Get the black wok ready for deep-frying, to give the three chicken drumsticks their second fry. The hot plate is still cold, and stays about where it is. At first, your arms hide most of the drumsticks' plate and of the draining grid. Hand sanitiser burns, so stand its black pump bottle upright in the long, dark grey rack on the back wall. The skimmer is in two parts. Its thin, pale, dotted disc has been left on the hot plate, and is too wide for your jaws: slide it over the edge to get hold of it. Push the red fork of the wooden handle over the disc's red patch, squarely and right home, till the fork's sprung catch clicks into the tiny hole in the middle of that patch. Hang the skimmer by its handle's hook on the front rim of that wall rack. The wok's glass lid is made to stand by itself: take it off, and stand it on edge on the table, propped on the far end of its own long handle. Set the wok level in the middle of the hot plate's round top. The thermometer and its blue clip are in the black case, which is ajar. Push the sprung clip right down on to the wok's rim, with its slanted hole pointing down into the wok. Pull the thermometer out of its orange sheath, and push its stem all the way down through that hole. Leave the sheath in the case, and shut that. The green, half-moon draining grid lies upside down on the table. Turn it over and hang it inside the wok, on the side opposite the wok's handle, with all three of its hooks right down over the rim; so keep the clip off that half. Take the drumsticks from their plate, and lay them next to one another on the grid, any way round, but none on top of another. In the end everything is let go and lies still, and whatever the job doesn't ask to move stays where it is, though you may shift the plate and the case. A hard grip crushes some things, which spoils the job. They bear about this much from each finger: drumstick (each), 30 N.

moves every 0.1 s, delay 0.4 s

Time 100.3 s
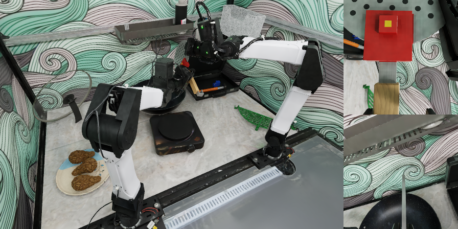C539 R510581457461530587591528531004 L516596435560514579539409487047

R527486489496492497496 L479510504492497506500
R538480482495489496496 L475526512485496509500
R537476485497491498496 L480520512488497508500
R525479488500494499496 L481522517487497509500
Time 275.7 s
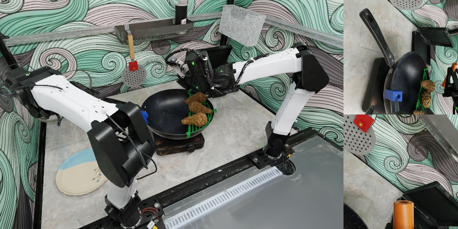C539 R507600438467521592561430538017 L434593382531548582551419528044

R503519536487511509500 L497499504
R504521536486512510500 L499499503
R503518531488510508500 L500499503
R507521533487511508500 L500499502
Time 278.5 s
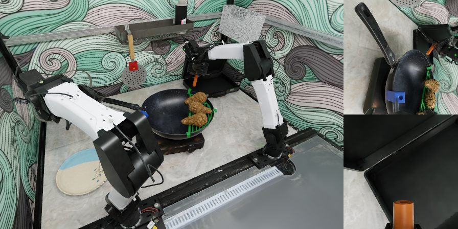C539 R532634499514574566596506473017 L436594384530548583554420527044

R530540512491517506500
R522543510494512504500
R513538506495507502500
R508536503496504501500
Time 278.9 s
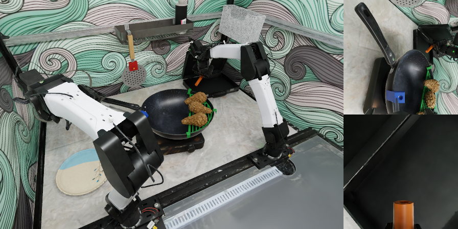C539 R540640505518580557588513454017 L436594384530548583554420527044

R506535501496502500500
R506535499496501499500
R507534499495501498500
R507530499495501497500
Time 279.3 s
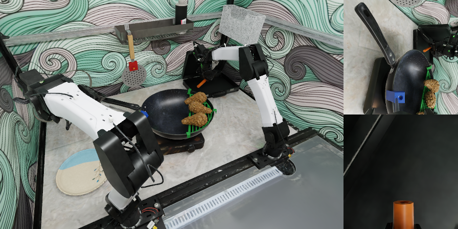C539 R546648509520583551580516442017 L436594384530548583554420527044

R507526498495501497500
R508525497495501497500
R509525496495500497500
R510527495494500496500
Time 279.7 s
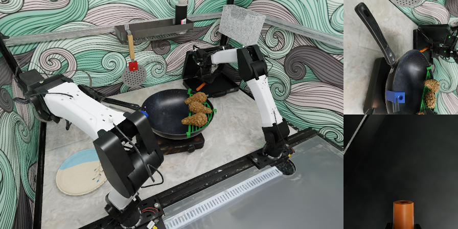C539 R545653509520584551580517442017 L436594384530548583554420527044

R510527494494500496500
R509524495494500496500
R509522496494500496500
R509520496495500496500
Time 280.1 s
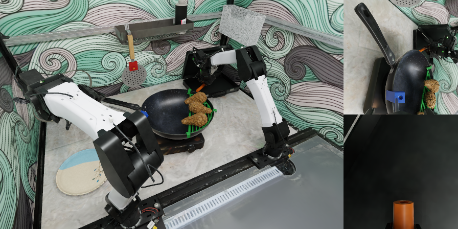C539 R545656509520584551579517441017 L436594384530548583554420527044

R509519496495500497500
R509517496495500497500
R509516497495500497500
R508514497495500497500
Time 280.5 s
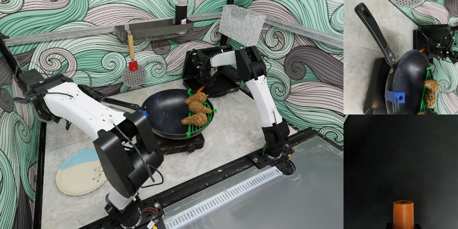C539 R546658509520584550579516441017 L436594384530548583554420527044

R507511497496500497500
R505505498497500498500
hold
R499496501
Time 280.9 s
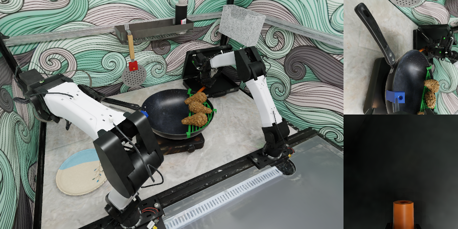C539 R547661508521585548579514441017 L436594384530548583554420527044

R499496502
R498496502
R498497502
R499497502
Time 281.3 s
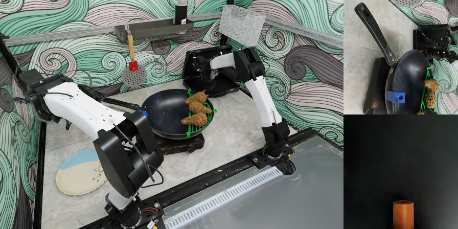C539 R548663507523586545579511440017 L436594384530548583554420527044

R499498501
hold
hold
hold
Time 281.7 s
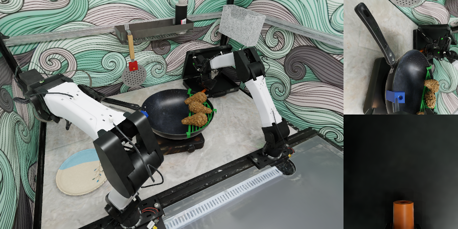C539 R548663508523586546579511440017 L436594384530548583554420527044

R500500500500500500514 L503498503501502500490
R500500500500500500511 L506496506502504500490
R500500500500500500506 L506496506502504500490
L503497504
R497488491 L500497502
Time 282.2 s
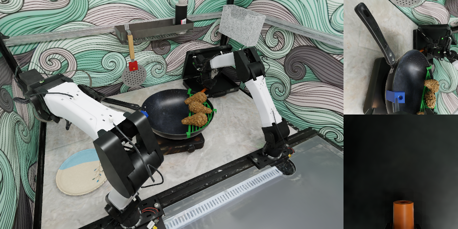C539 R548662508523586546579511440020 L436594384530548583554420527044

R494476483 L500497501
R492465475499501500500 L500497501
R493464478 L500497501
R491454489504503507505 L501498502
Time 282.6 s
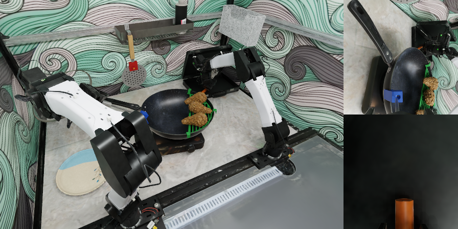C539 R548662508523586546579511440029 L438593385533548582555420525044

R493449500507506513505 L501499503502500500490
R495450506507507516500 L502500504
R492443510509507518506 L503502504
R493438513510507519506 L505505503
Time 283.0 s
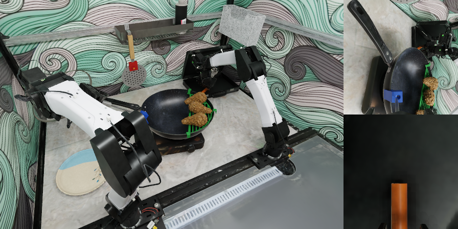C539 R547658504523587544580509440029 L438593385533548582555420525044

R495440512510507518500 L505507501
R495439511510507519507 L506508500
R495439510510507521507 L507508500
R496446508509506518500 L506508500
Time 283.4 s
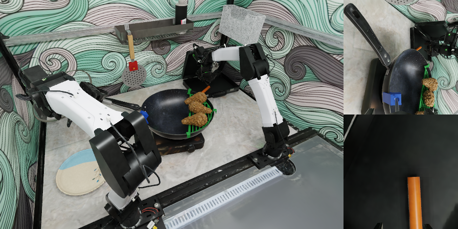C539 R544647505515587547575521438037 L438593387533546582556420523044

R496443509510506520507 L504507499
R495440511511506521507 L501506499
R495446509510505519500 L501505499
R495443511513504521507 L501505499
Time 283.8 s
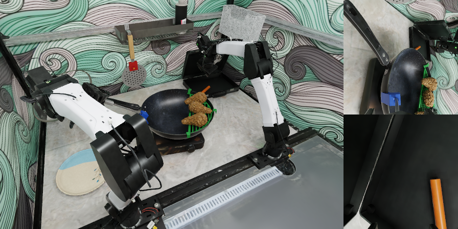C539 R542633510503584554566539436045 L440594387534546582556420522044

R495443511513504522507 L501505499
R495447510513503520500 L501504499
R496451508512503519507 L500503499
R496457506511502518507
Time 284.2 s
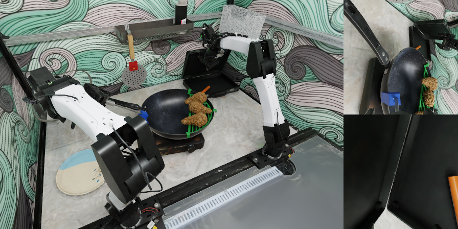C539 R542623513494581559556552435054 L440594387533546582555420522044

R497461504510502517500
R497460505511502516500
R497458506512502514500
R499456506513502514507
